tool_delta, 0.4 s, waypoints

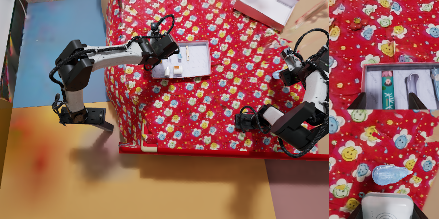R 542 821 350, 9 91 40, 89 -26 38, 53. L -39 813 477, 3 75 66, 100 -6 2, 48. Camera 917, -1 98 22, 100 1 0

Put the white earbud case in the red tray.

R572398487512517507459 L542476521488472558501
